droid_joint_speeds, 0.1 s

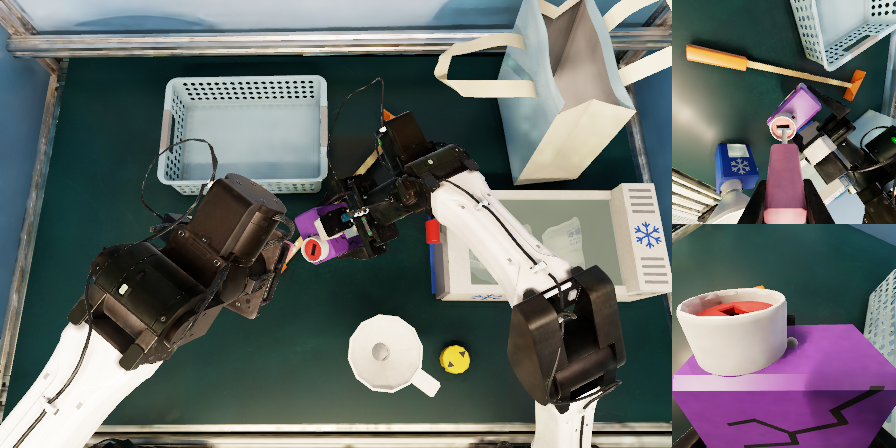R joints 26 127 101 -52 -50 -88, 368 8 102, -20 75 -63, 90 40 18, 80. L joints -36 91 97 -70 0 -103, 291 83 257, 35 -26 -90, 83 -35 43, 24. Camera 150 -1 853, 29 1 -96, 0 -100 -1

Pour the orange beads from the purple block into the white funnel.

[0.01, 0.18, 0.13, -0.04, -0.19, -0.03, 0.58, 0.00, 0.00, 0.00, 0.00, 0.00, 0.00, 1.00]
